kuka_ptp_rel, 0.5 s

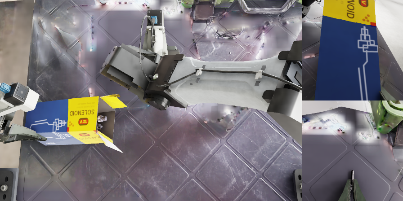R joints 65 130 83 -20 45 56, 310 -10 14, 75 -4 -66, -3 -100 3, 6. L joints -10 87 27 -41 62 87, 124 218 56, -24 -85 -47, -96 14 25, 56. Camera 1 -3 710, 25 1 -97, -1 -100 -1

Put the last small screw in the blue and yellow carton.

R: PTP_REL {A1 0.00, A2 -0.88, A3 0.50, A4 -1.66, A5 -0.15, A6 0.38}
R: GRIP(0.0)
L: GRIP(52.2)
